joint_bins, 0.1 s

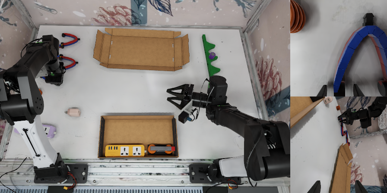R joints 6 89 31 24 -64 -105, 295 -122 122, 26 93 -24, 36 14 92, 47. L joints 7 125 94 -57 -12 -87, 406 384 18, -1 21 -98, 100 6 0, 35. Camera -12 -4 847, 38 -2 -92, 0 -100 2

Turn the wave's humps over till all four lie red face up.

127 141 128 157 121 134 132 128 128 128 128 128 128 98
